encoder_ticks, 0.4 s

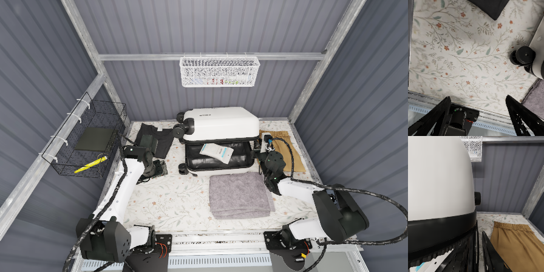R joints 19 82 29 52 15 0, 406 -212 207, 100 7 -3, 7 -100 0, 21. L joints -7 75 68 -73 -5 -25, 242 292 166, 19 7 -98, 33 -94 0, 92. Camera -120 72 882, 64 -2 -77, -3 -100 1
2268,2985,2375,2638,2219,2050,21,1973,2896,2823,1212,1991,1759,92

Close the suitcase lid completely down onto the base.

2289,2882,2299,2555,2247,2190,59,1973,2896,2823,1212,1991,1759,93
